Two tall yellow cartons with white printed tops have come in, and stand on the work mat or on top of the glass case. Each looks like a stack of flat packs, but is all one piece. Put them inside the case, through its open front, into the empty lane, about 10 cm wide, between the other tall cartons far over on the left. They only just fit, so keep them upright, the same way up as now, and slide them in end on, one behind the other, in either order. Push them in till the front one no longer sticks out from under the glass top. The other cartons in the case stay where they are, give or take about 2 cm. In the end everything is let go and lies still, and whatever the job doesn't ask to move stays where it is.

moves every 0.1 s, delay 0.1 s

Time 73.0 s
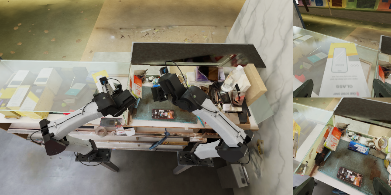C556 R521648362475564573595499532091 L449651367455523586588500547092

L504501502501500503500
L504501502501500503500
L504501502501500503500
L504501502501500504500
L504501501501500504500
L504501501501500504500
L504501502501500504500
L504501502500500504500
L504501501500500504500
L504501502501500504500
L505500502501500503500
L505501502501500503500
L504501502501500503500
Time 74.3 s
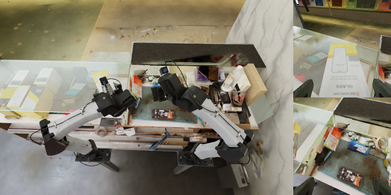C556 R521648362475564573595499532091 L449651367455523586588500547092

L504501502501500503500
L504506503499500504500
L504510504498500504500
L503515506497500503500
L502518506496500503500
L500518506495501504500
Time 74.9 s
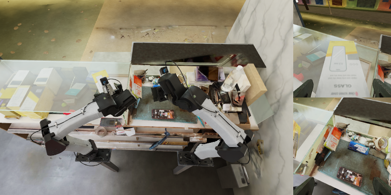C556 R521648362475564573595499532091 L449654368455525586588499547092

L500517505495501503500
L498520505494501504500
L497523506493500503500
L497525506492500503500
